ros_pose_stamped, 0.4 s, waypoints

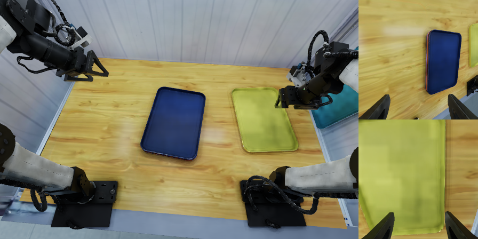R 279 -393 106, 17 -1 -99, -6 -100 0, 67. L 327 260 214, 18 -51 -84, -17 -86 48, 76. Camera -33 0 615, 45 0 -89, 0 -100 0
right_pose: {position: {x: 0.2794, y: -0.3933, z: 0.1062}, orientation: {x: 0.996, y: -0.028, z: 0.085, w: 0.001}}
right_gripper: {position: 0.0667}
left_pose: {position: {x: 0.3265, y: 0.2600, z: 0.2141}, orientation: {x: 0.958, y: -0.061, z: 0.108, w: 0.257}}
left_gripper: {position: 0.0758}

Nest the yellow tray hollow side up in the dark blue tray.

right_pose: {position: {x: 0.2931, y: -0.4263, z: 0.1261}, orientation: {x: 0.986, y: -0.016, z: 0.124, w: -0.112}}
right_gripper: {position: 0.0735}
left_pose: {position: {x: 0.3266, y: 0.2598, z: 0.2143}, orientation: {x: 0.958, y: -0.061, z: 0.109, w: 0.257}}
left_gripper: {position: 0.0764}
